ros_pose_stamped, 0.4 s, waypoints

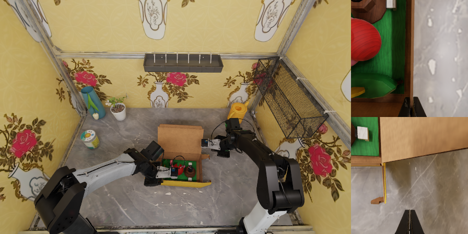R 377 -233 81, 28 35 -89, 96 -9 27, 0. L 226 36 66, -2 -38 -92, -100 8 -1, 3. Camera -68 -16 845, 66 -2 -75, -2 -100 1
right_pose: {position: {x: 0.3775, y: -0.2329, z: 0.0810}, orientation: {x: -0.703, y: -0.673, z: -0.229, w: 0.029}}
right_gripper: {position: 0.0000}
left_pose: {position: {x: 0.2260, y: 0.0362, z: 0.0658}, orientation: {x: 0.666, y: -0.720, z: 0.137, w: 0.137}}
left_gripper: {position: 0.0025}

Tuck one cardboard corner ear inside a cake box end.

right_pose: {position: {x: 0.3808, y: -0.2173, z: 0.0677}, orientation: {x: -0.700, y: -0.676, z: -0.229, w: 0.026}}
left_pose: {position: {x: 0.2265, y: 0.0366, z: 0.0661}, orientation: {x: 0.667, y: -0.719, z: 0.135, w: 0.139}}
left_gripper: {position: 0.0000}
